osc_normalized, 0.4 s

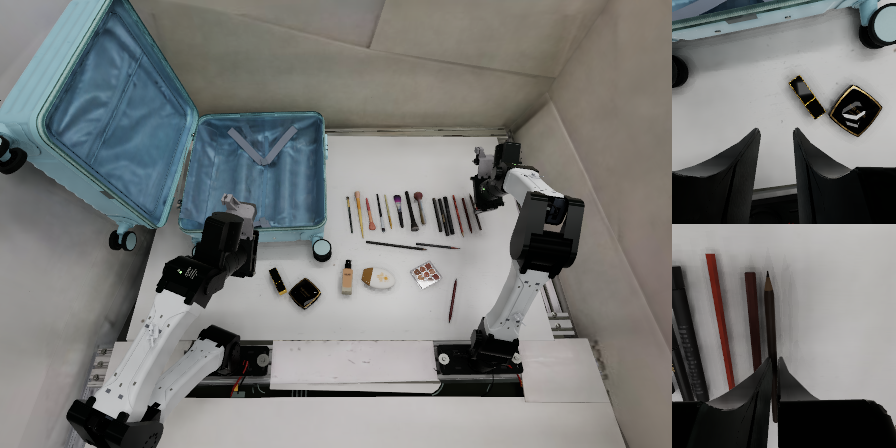R 426 -382 40, 40 3 -92, 6 -100 -1, 6. L 198 248 189, 66 -11 -74, -18 -98 -1, 28. Camera -168 40 965, 51 0 -86, -1 -100 0

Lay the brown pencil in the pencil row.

[-0.021, -0.002, -0.097, 0.009, 0.029, -0.002, 1.00, 0.000, 0.000, 0.000, 0.000, 0.000, 0.000, 0.41]
